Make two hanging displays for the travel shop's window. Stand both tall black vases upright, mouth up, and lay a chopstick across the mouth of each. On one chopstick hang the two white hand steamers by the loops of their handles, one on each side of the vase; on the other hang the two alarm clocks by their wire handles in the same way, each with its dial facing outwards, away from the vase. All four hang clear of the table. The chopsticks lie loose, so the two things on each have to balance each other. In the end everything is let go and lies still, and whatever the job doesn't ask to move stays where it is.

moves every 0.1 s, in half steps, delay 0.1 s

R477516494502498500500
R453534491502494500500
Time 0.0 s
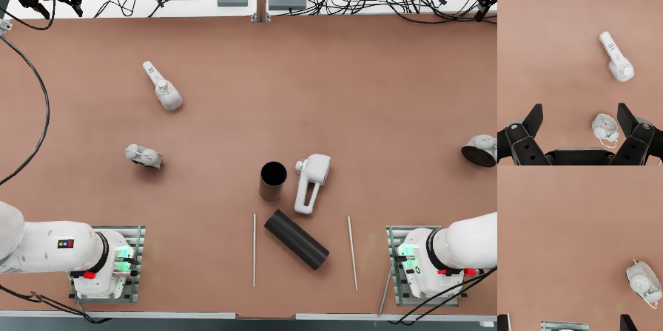C572 R648648391499597474600502505089e644594293 L374661412503600500600497504089e379595292

R416560480504490501500
R387578467508486502500
R368586440509484504500
R364586414511484505500
R370582389511484505500
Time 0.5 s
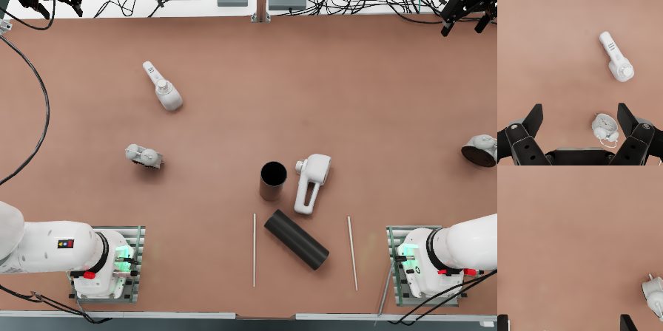C572 R632661390501597476599503514089e642592289 L374661412503600500600497504089e379595292

R378578374513484505500
R387576362513484505500
R392574357513484507500
R397572354513484507500
R400572357515484508500
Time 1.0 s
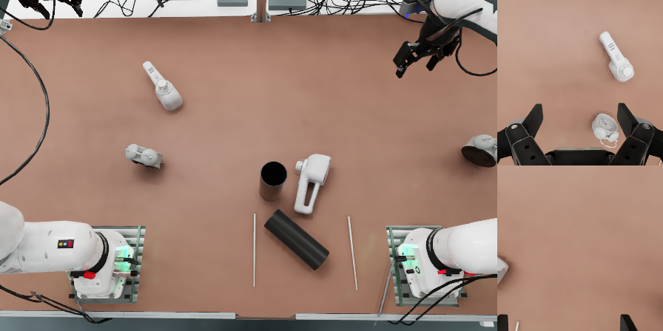C572 R608676371502598480596504528089e640588271 L374661412503600500600497504089e379595292

R402572358515482506500
R402570360515482506500
R404570360515482506500
R403568362515482508500
R407568365515482508500
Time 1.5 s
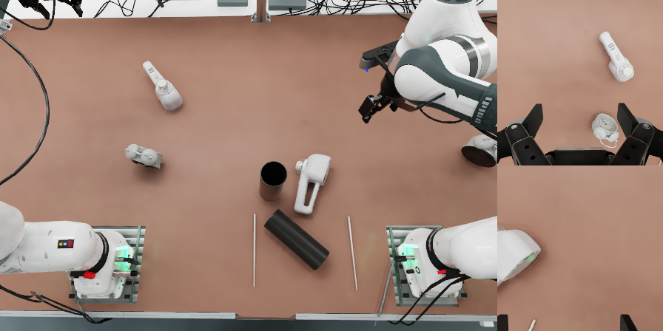C572 R587691346502599487590504543089e642588255 L374661412503600500600497504089e379595292

R409566365517482508500
R411564364517482508500
R413560362515482508500
R418556359515482506500
R422554360515484508500
